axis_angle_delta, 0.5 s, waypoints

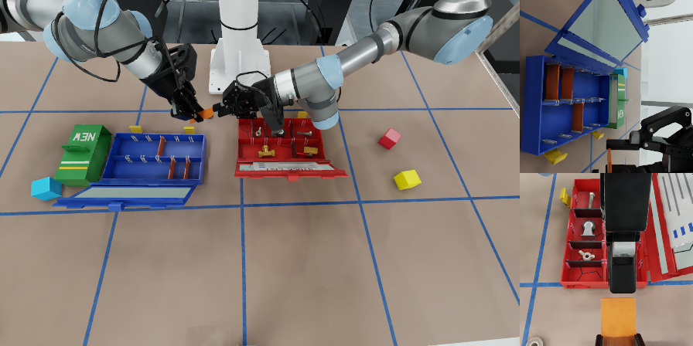R 376 -122 195, 0 42 -91, 100 -1 0, 31. L 379 -58 213, -1 -91 -43, 0 -43 91, 25. Camera 803 7 704, -41 7 -91, 5 100 5

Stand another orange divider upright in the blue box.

right position: 0.0 0.0 0.0; rotation: 0.09 0.99 -0.04 0.1; gripper: 0.0
left position: -0.3 -2.3 -1.1; gripper: 2.4
